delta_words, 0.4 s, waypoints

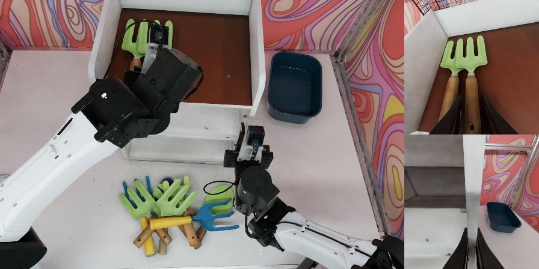R 133 655 357, 4 5 100, 100 0 -4, 12. L -75 525 397, -10 57 82, 98 21 -3, 34. Camera 867, 4 89 46, 100 -5 0

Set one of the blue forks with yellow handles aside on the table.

R tipaway 0 close 4 L left 3 up 54 away 2 tipaway 13 ccw 1 tipleft 1 close 1
